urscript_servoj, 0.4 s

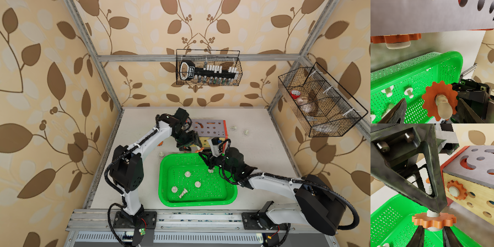R joints 42 77 30 31 -10 16, 279 -17 159, 58 76 -29, 69 -65 -33, 24. L joints -30 105 93 -60 35 -35, 303 18 171, -8 -61 -79, 2 -79 61, 67. Camera -112 57 875, 63 2 -77, 1 -100 -1
servoj([0.7287, 1.3506, 0.5154, 0.5326, -0.1755, 0.2832]) # right
rq_move(190) # right
servoj([-0.5300, 1.8373, 1.6208, -1.0466, 0.6100, -0.6163]) # left
rq_move(73) # left

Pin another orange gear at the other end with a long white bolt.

servoj([0.7298, 1.3472, 0.5229, 0.4936, -0.1843, 0.2847]) # right
rq_move(254) # right
servoj([-0.4789, 1.8538, 1.7381, -1.1481, 0.6256, -0.5324]) # left
rq_move(71) # left
